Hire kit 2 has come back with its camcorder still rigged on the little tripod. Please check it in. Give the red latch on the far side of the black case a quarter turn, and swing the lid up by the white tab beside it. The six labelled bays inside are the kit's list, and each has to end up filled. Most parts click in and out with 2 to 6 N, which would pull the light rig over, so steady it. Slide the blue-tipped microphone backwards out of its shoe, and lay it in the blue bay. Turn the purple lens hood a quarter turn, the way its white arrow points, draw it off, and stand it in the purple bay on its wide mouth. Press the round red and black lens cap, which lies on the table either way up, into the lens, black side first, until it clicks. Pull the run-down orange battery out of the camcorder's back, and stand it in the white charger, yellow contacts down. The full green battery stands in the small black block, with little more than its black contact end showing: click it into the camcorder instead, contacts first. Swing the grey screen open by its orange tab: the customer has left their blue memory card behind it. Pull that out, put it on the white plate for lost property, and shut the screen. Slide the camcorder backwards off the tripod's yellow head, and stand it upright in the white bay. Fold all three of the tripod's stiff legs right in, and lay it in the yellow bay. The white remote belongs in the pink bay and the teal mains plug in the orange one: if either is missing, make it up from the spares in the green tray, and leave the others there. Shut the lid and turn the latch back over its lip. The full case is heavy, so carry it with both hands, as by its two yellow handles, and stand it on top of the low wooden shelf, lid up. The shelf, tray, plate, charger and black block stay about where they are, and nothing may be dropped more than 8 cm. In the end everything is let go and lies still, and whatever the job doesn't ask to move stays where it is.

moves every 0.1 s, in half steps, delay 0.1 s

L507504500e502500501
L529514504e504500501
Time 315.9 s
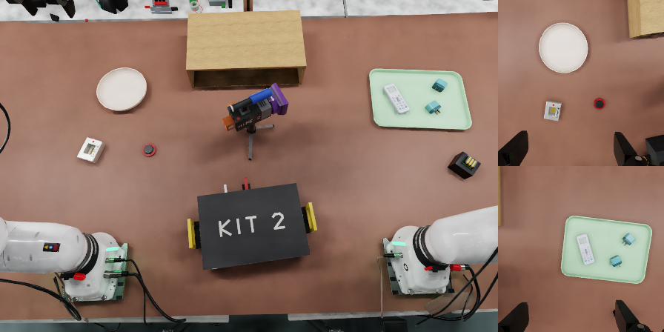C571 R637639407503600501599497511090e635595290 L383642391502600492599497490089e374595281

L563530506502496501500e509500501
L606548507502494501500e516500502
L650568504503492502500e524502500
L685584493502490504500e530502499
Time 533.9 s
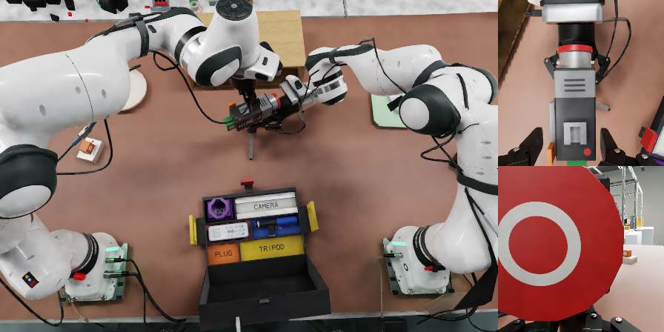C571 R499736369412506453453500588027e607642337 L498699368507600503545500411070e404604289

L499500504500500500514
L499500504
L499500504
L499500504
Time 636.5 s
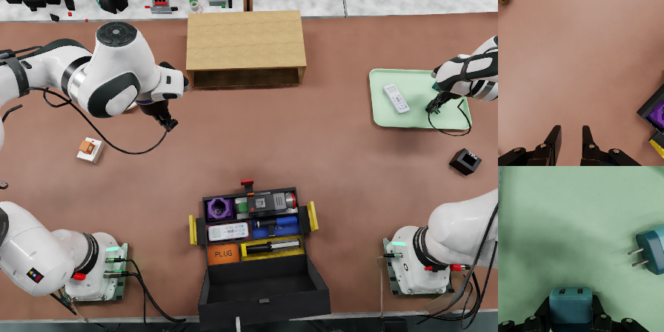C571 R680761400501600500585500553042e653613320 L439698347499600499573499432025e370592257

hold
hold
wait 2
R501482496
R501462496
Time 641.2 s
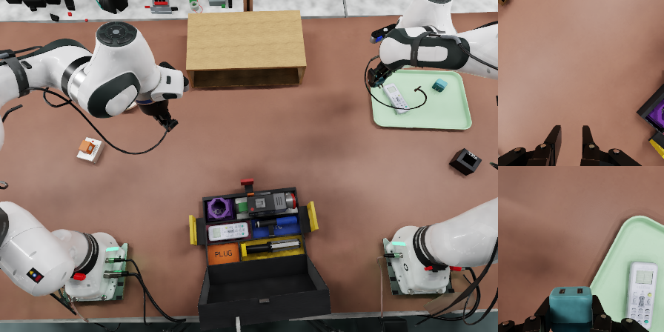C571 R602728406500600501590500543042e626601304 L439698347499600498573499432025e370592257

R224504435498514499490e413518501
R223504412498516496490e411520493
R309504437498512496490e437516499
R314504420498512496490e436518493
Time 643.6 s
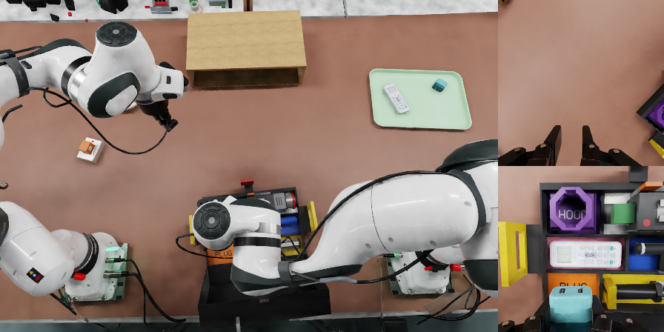C571 R480729267498600499599502516042e588607268 L439698347499600498573499432025e370592257

R489504475502504494490e483514490
R490504493502504494490
R490504500502502494490
R490502500
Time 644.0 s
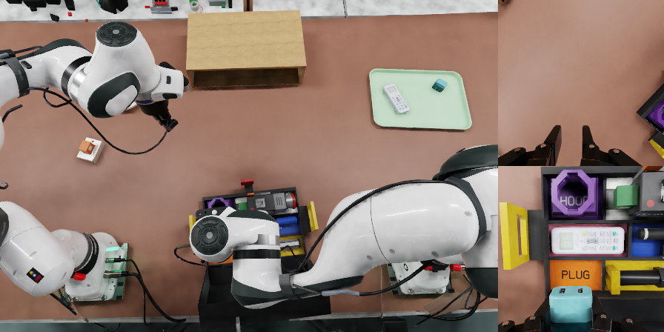C571 R480729262498600499599502515042e588607266 L439698347499600498573499432025e370592257

R490502500
R490502500
R490502500
R491502499
R494502498
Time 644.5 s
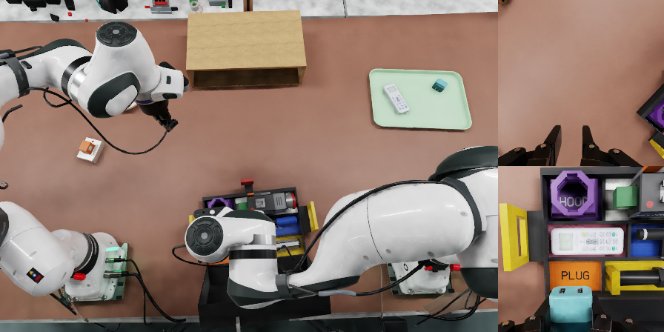C571 R479729262500600500599500514042e587608266 L439698347499600498573499432025e370592257

hold
hold
R503498500
R504498501
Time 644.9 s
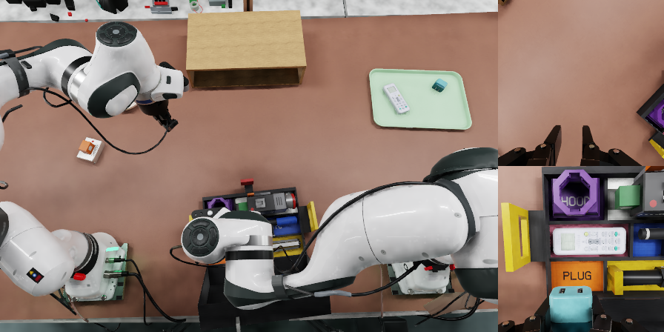C571 R478729262501600500599499514042e585609266 L439698347499600498573499432025e370592257

R504498501
R504498501
R504498501
R504498501
R504498501
R504520501
R504540498
R504562498
R500580497499502502490
R497586498
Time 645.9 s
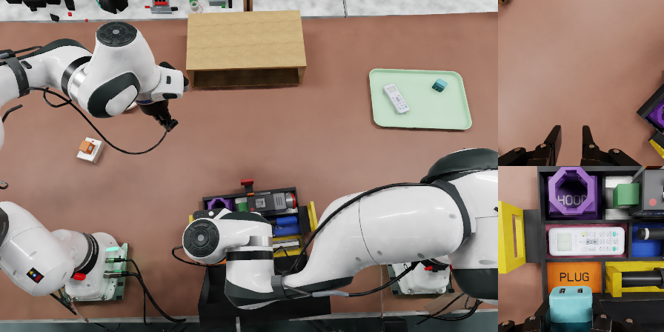C571 R479734262502600500599498514042e583611265 L439698347499600498573499432025e370592257

R495586496
R494580498
R494574498
R494568498
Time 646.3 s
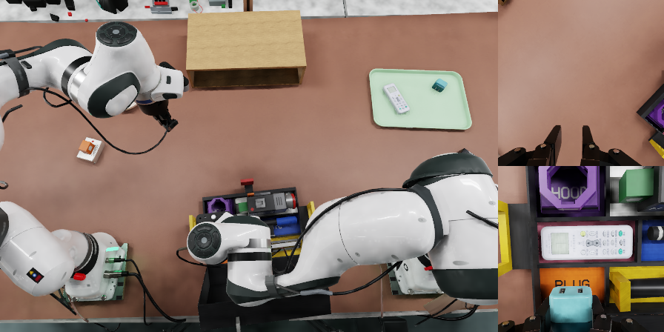C571 R479744262502600500599498514042e579614265 L439698347499600498573499432025e370592257

R494560498
R494548498
R494540498
R494534498
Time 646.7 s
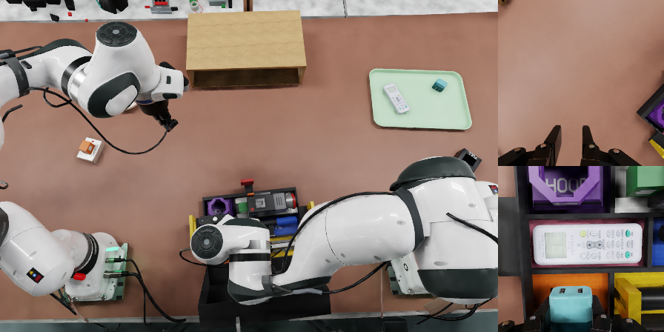C571 R479752262502600500599498514042e576618265 L439698347499600498573499432025e370592257

R492530497
R491530499
R491528499
R491528499
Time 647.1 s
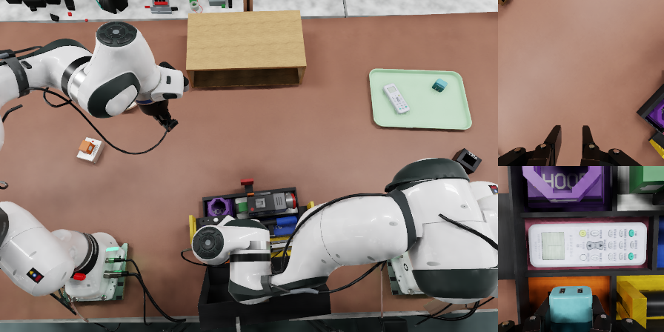C571 R479755262502600500599498514042e575619265 L439698347499600498573499432025e370592257

R491528499
R491528499
R491522499
R490516500
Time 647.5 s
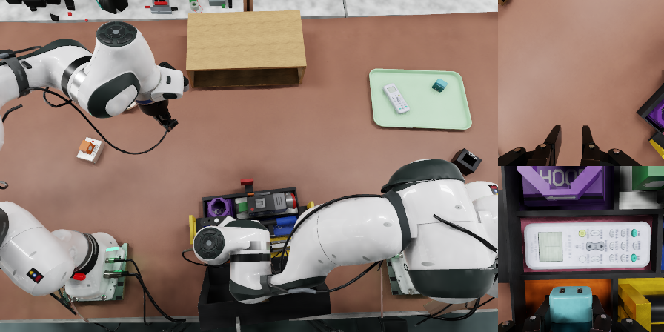C571 R480758262502600500599498514042e574620265 L439698347499600498573499432025e370592257

R488512499
R488510499
R488510499498500503520
R488510499498500503520
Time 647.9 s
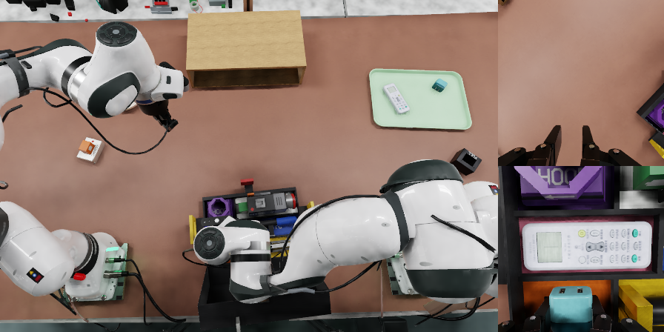C571 R480759262502600500599498514042e573621265 L439698347499600498573499432025e370592257

R491510499498500503520
R493508500499500502515
R496504499
hold
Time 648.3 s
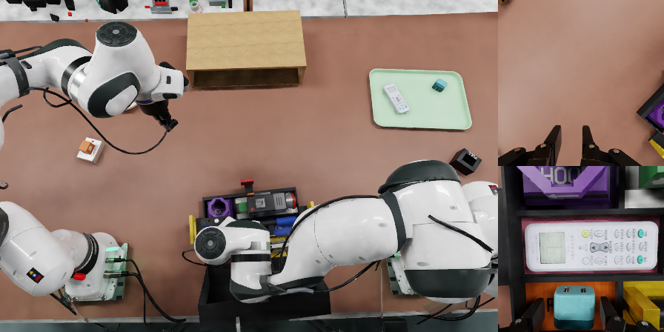C571 R479760262501600500599499514062e573621265 L439698347499600498573499432025e370592257

hold
hold
hold
hold
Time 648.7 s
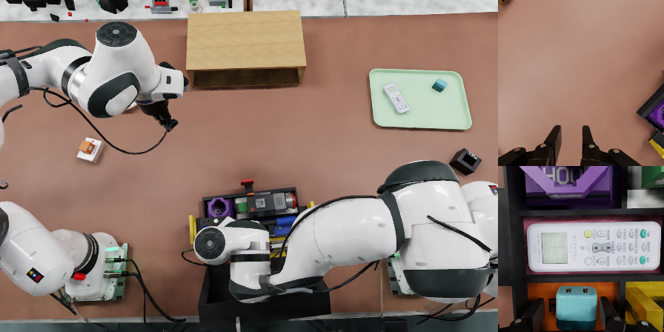C571 R478760262501600500599499513062e573621265 L439698347499600498573499432025e370592257

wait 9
R502482497
R501462498
R502434497
R504410495
R518376481
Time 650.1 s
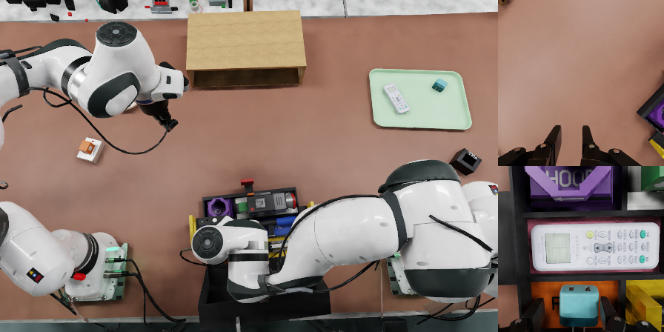C571 R477757262501600500599499513062e574620265 L439698347499600498573499432025e370592257

R531354468
R540342455
R550338447
R558344443
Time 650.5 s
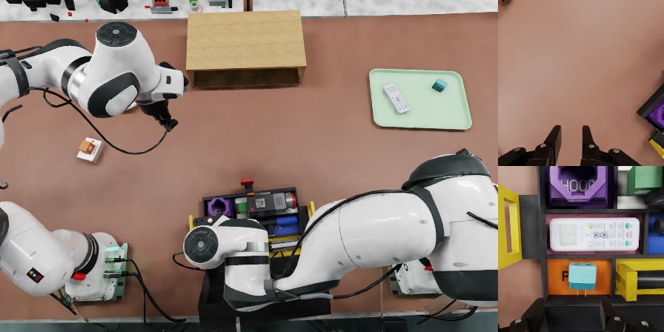C571 R477735257501600499599499515062e582612264 L439698347499600498573499432025e370592257

R562350441
R559356439502506501500
R557360438502506501500
R553366430502506501475
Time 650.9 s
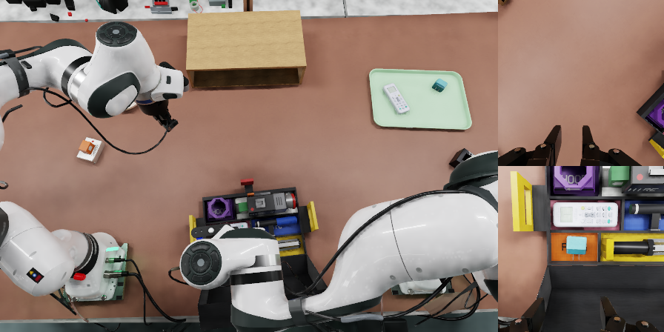C571 R482716248501600499599499516062e592604263 L439698347499600498573499432025e370592257

R549370425502506501475
R542384417503508502475
R535398414503508502491
R528426419503506502500
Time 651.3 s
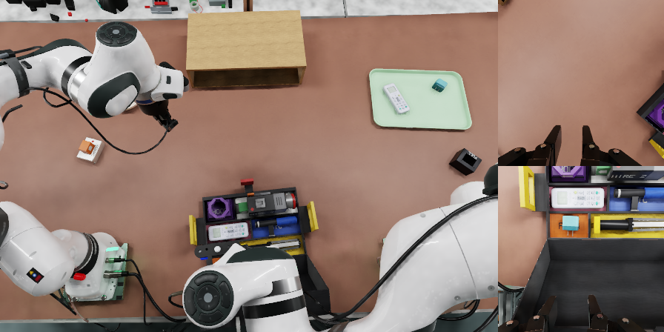C571 R488698236501600498599499515037e601599261 L439698347499600498573499432025e370592257

R524448429503506502500
R520472441504506501500
R518486451504506501500
R516492460504506501500
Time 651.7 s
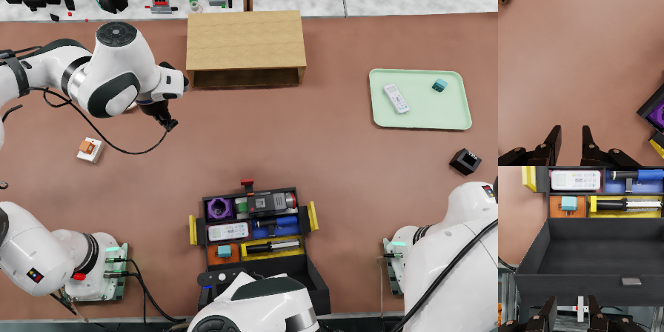C571 R491691224501600498599499515037e604598259 L439698347499600498573499432025e370592257

R512494477504506501500
R510498483504506501500
R507500487506506502500
R505502486505506504500
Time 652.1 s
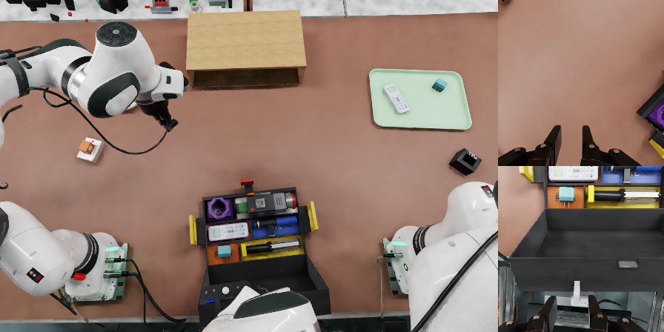C571 R492690219501600498599499515037e604598258 L439698347499600498573499432025e370592257

R506504485505506504500
R505508486505506504500
R505510486505506504500
R504512488505506504500
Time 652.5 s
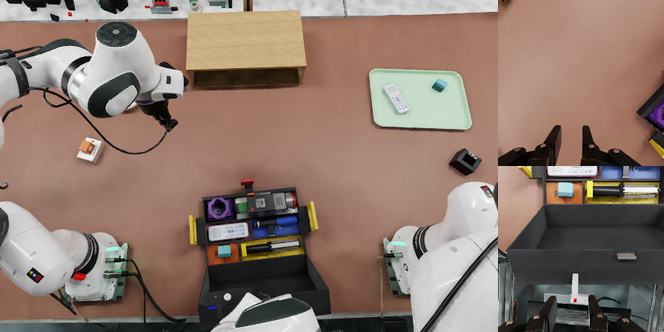C571 R493690216501600498599499515037e604598257 L439698347499600498573499432025e370592257

R503510492505506504500
R501508498505506504500
R499506502505506504500
R498506503505506504500
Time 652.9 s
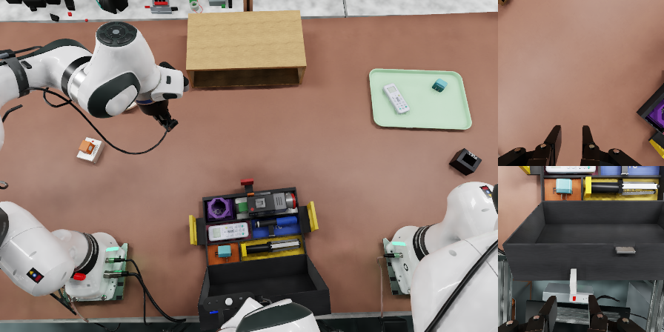C571 R494691214502600498599498515037e604598257 L439698347499600498573499432025e370592257

R498506503505506504500
R498506503505506504500
R498506503505504504500
R496504505505502504500
R498504503
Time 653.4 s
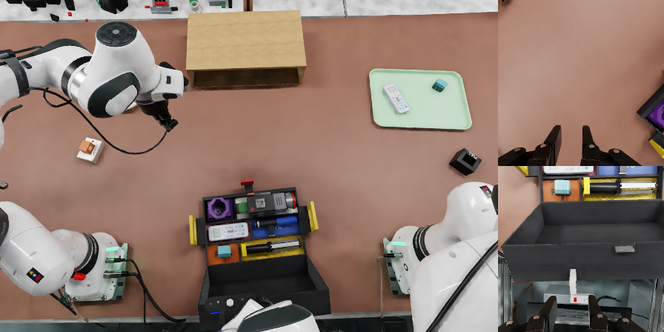C571 R494692214501600499599499513037e604599257 L439698347499600498573499432025e370592257

R499502504
R499502504
hold
hold
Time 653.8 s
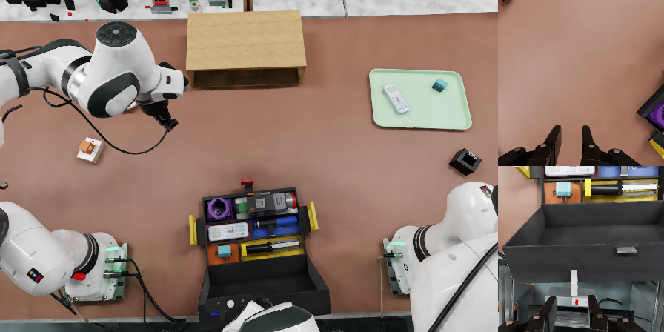C571 R494692214501600500599499513037e604599257 L439698347499600498573499432025e370592257

R500498503
R500496503
R500496503
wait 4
R504516498
R504534498
R504534498
R504542498
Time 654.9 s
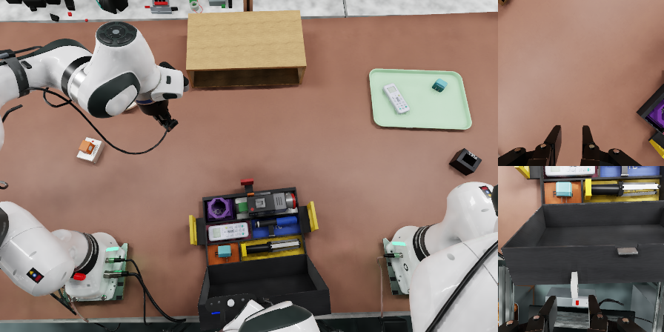C571 R494694215500600500599500513037e604599257 L439698347499600498573499432025e370592257

R501542498
R498536499
R497536498
R496534499
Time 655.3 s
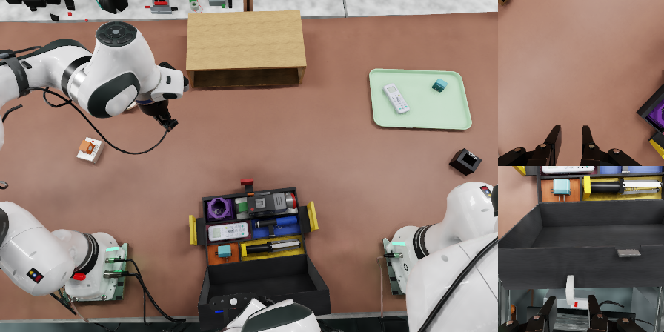C571 R495698215500600500599500513037e604599257 L439698347499600498573499432025e370592257

R494534498
R494530498
R494528498
R494528498
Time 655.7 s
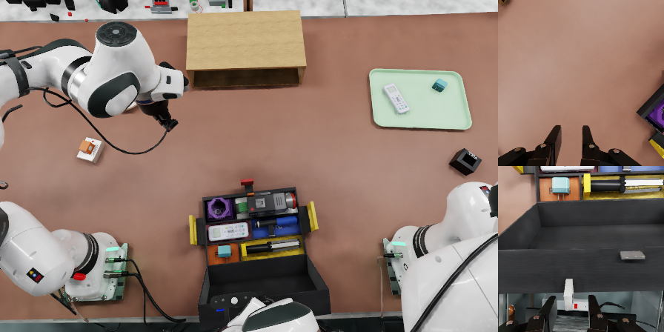C571 R495701215500600500599500513037e603599256 L439698347499600498573499432025e370592257

R494530498
R494528498
R495522496
R495516496
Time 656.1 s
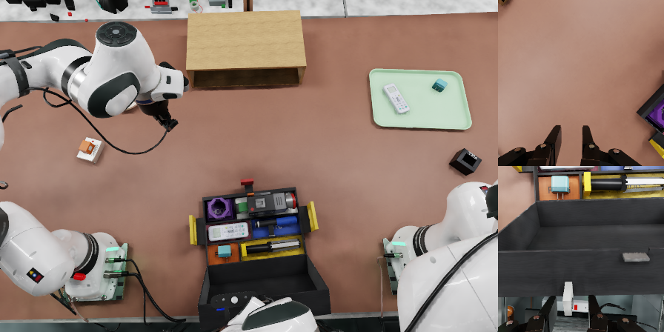C571 R495704215500600500599500513037e602599256 L439698347499600498573499432025e370592257

R495512496
R494512498
R494512498
R494510498
R496508499500500500464
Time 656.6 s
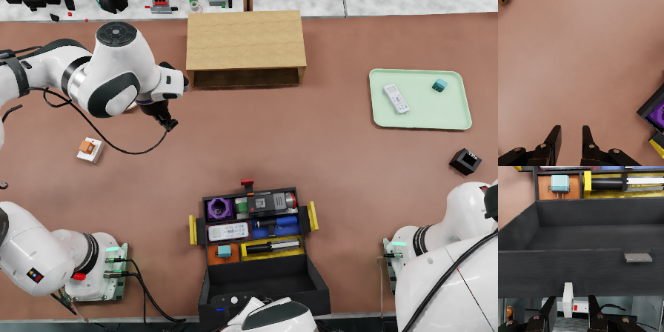C571 R495705215500600500599500513037e602600256 L439698347499600498573499432025e370592257

R497504498500500500464
R497500498500500500464
R498496499500500500480
R502496501500500500490
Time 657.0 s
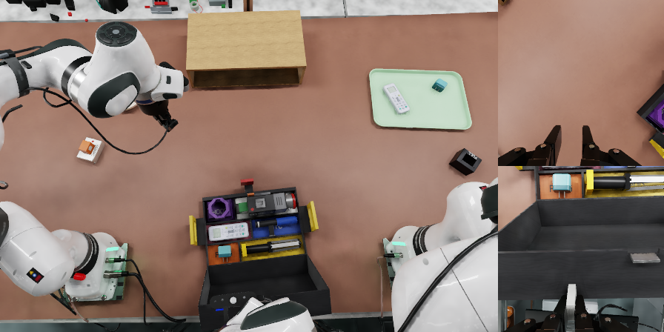C571 R494706214500600500599500513011e601600256 L439698347499600498573499432025e370592257

R502496501500500500490
R502496501500500500490
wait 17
R499484519
R498470538
R495460555
R493454564
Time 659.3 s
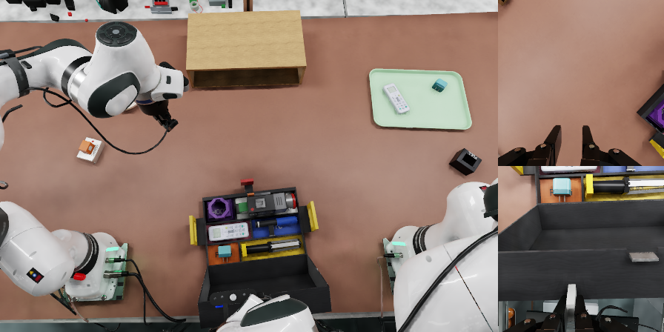C571 R494704217500600500599500512011e602599257 L439698347499600498573499432025e370592257

R492454573
R491456577
R492458580
R494468560
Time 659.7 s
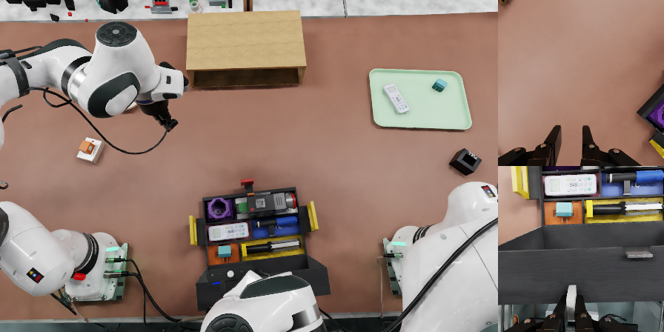C571 R492698229499600502599501512011e605598259 L439698347499600498573499432025e370592257

R494472560
R494474563
R492472573
R494476560
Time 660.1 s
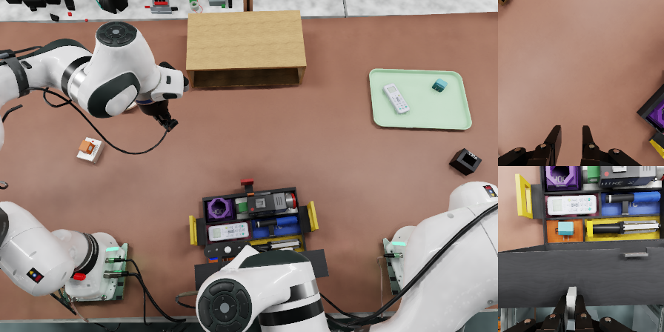C571 R491694241499600502599501512011e606597262 L439698347499600498573499432025e370592257

R493480564494498498490
R492484566494498498490
R492486576494498498490
R493488561494498498490
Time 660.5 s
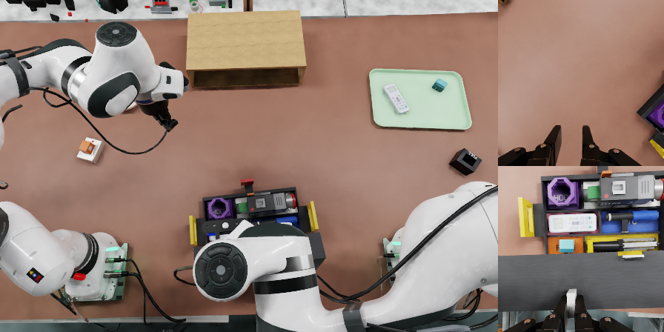C571 R489693252499600503599500512011e607597264 L439698347499600498573499432025e370592257

R492494566494498498490
R491500567494498498490
R487504579494498498490
R488506568494500498490
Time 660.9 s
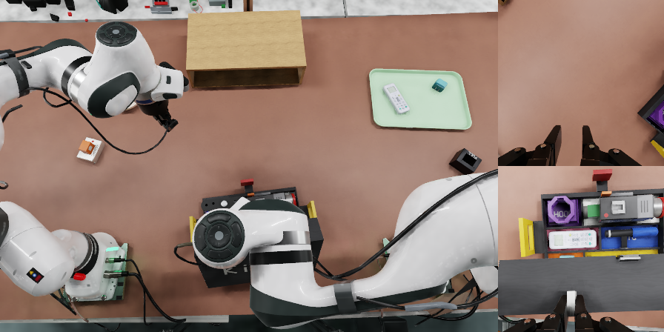C571 R489693263500600503599500513011e606597266 L439698347499600498573499432025e370592257

R486516571494500498490
R481524575493500500490
R476530584494498501490
R476526574
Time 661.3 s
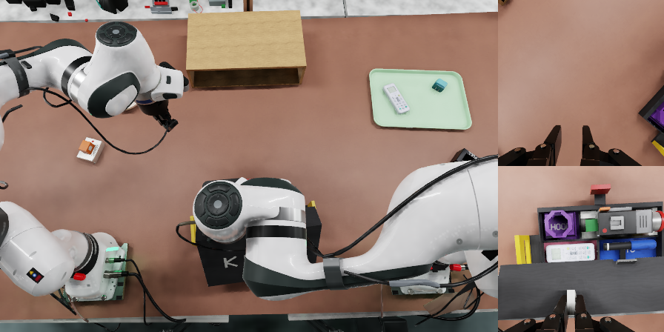C571 R489696273501600502599499511011e605597267 L439698347499600498573499432025e370592257

R476534574
R475542576
R475550583496496502490
R477544570496496502490
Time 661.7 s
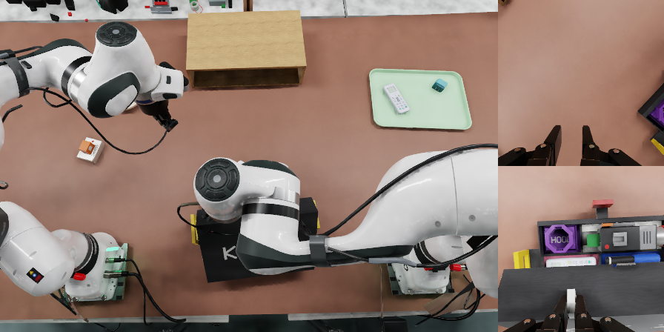C571 R487701285500600502599499511011e602599270 L439698347499600498573499432025e370592257

R477554570
R478562568496496499490
R478572575496496499490
R478564561496496499490
